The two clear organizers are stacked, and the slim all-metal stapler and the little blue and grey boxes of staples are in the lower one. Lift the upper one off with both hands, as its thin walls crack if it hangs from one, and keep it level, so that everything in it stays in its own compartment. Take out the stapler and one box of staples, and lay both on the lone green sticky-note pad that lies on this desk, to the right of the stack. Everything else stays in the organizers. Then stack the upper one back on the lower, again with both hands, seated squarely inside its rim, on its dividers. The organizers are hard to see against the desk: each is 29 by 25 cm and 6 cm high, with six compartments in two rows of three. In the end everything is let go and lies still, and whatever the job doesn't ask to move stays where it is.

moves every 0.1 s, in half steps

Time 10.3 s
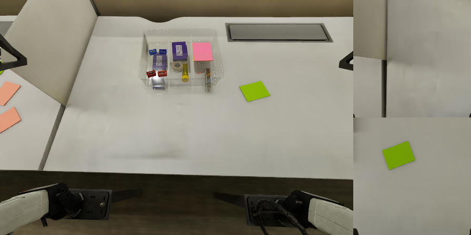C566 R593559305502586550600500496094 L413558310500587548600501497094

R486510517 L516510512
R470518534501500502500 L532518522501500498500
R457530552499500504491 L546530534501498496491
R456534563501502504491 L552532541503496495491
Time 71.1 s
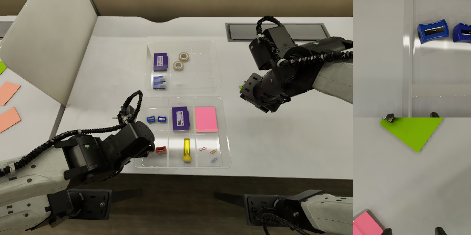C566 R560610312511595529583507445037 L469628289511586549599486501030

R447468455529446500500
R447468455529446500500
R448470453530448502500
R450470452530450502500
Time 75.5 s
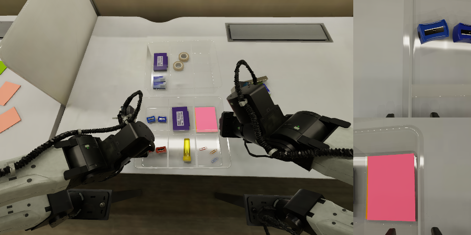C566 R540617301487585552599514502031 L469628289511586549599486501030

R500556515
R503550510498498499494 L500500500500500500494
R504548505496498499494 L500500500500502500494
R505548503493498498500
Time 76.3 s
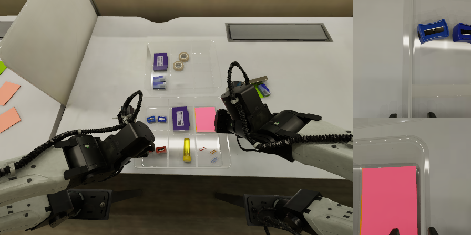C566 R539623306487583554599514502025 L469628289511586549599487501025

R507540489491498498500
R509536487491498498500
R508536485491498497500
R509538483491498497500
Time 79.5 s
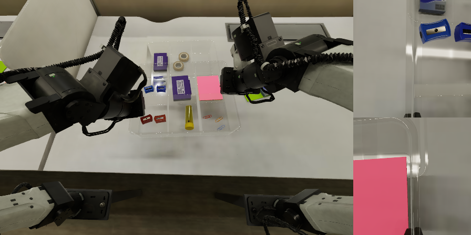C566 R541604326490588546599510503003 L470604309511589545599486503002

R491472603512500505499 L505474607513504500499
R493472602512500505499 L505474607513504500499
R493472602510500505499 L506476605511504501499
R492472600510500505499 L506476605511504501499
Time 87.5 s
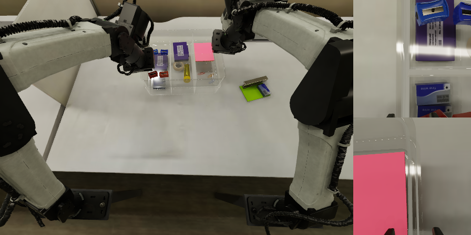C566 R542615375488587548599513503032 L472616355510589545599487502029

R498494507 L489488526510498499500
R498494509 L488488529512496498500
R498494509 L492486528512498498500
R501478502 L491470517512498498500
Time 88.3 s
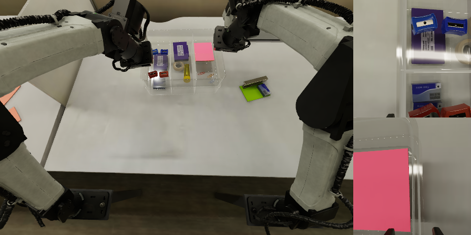C566 R542609372487587548599514503032 L472607355513586550599484501029

R514418483 L483430457
R514416485 L484438453497500505500
R516412489506498498500 L486436452497498505500
R513426496508498498500 L488450466
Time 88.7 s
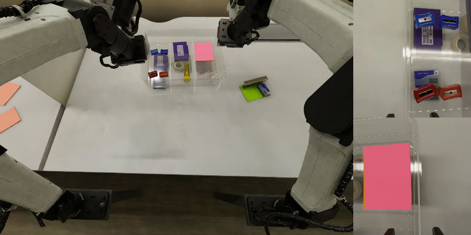C566 R543601369487587547599513503032 L469599350512586549599485502029

R509444503508498500500 L494464479
R507464504506498498500 L499476490
R507474508506498498500 L502480493
R506472513508498500500 L503478497
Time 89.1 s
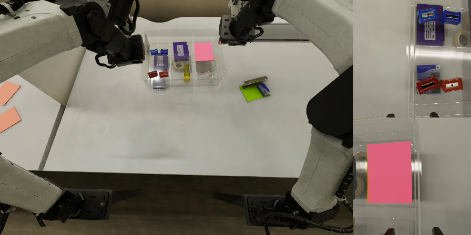C566 R543599367487588546599513503032 L468598348511587548599486503029

R507470515508500500500 L503478497
R504474513508500500500 L504480499
R503484510 L501488498
R506498505 L498490499
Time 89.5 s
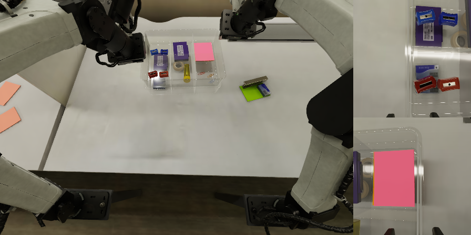C566 R543595369486586549599513505032 L469596348510587549599486503029

R505500503 L498492501
R505502503 L500494500
R505502503
R503500503
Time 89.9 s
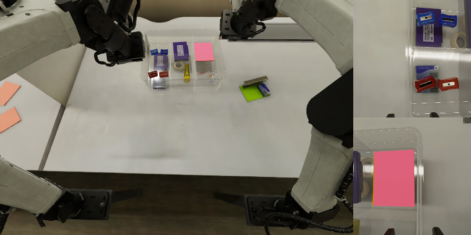C566 R543595369486586549599513505032 L469595348510586550599486503029

hold
hold
hold
hold
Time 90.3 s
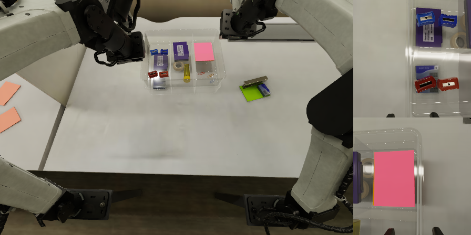C566 R543595369486586549599513505032 L469595348510586550599486503029

hold
hold
R502504499
R502504499
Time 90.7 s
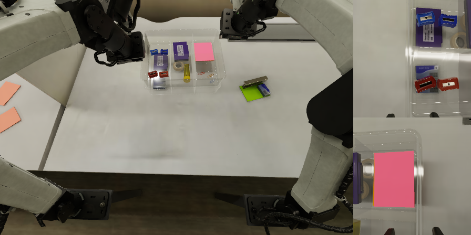C566 R543595369486586550599513505032 L469595348510586550599486503029

R502504499
R500504500
R500504500
R500504500
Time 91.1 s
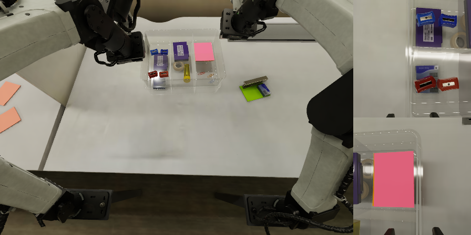C566 R543595369486586550599513505032 L469595348510586550599486503029

R500504500
R500504500
R500504500
R500504500
R500504500
done
